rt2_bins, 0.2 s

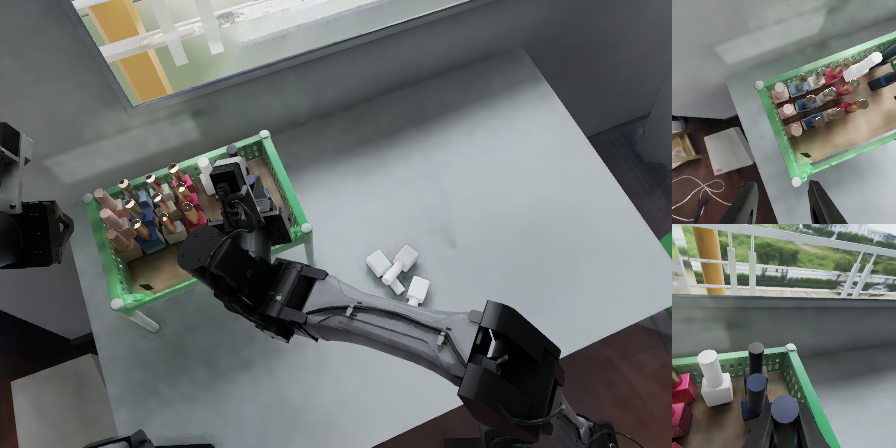R 372 128 225, 96 3 -27, 7 -99 15, 17. L 277 350 327, 49 -2 -87, 0 -100 2, 38. Camera 31 23 878, 39 -2 -92, -5 -100 0

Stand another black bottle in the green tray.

0 128 128 120 129 127 127 249 128 128 128 128 128 128 151
